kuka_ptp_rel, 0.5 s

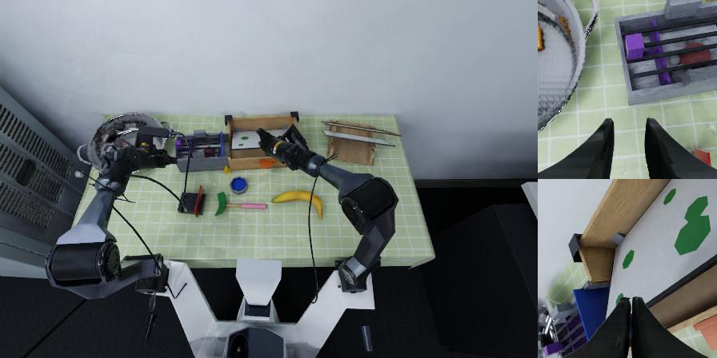R joints 34 101 -64 -2 7 74, 407 -28 146, 63 42 -65, -35 -60 -72, 0. L joints 4 73 -49 -14 38 18, 327 288 183, 56 -7 -83, -12 -99 0, 20. Camera -142 -29 938, 46 -2 -89, 0 -100 2

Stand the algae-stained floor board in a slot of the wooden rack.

R: PTP_REL {A1 4.62, A2 -0.34, A3 7.29, A4 42.58, A5 -16.62, A6 -20.97}
R: GRIP(18.0)
